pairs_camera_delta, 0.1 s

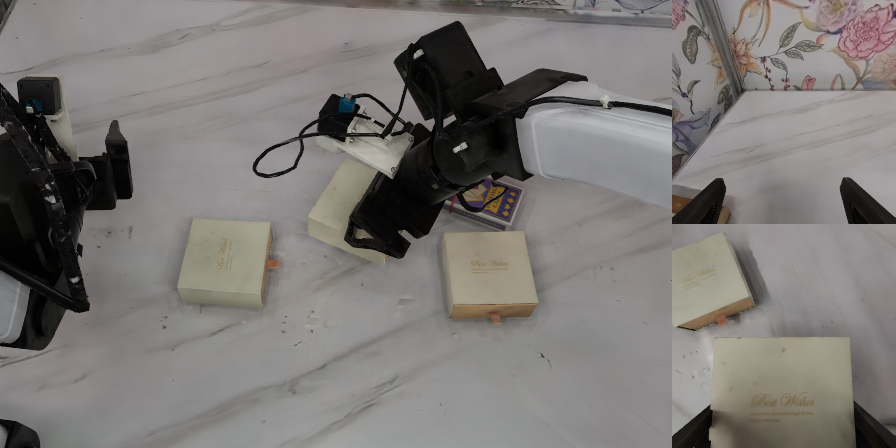R 41 -19 753, -48 29 83, 45 -73 51, 91. L -282 -98 754, -11 -70 70, 99 -3 13, 86. Camera 707, 1 -55 -83

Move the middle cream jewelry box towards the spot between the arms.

R: position x=-10 y=+18 z=-36 rotation rx=+0.6 ry=-4.2 rz=-5.6 grip=-2 | L: position x=+14 y=+16 z=-1 rotation rx=-4.3 ry=+3.5 rz=+7.2 grip=-5
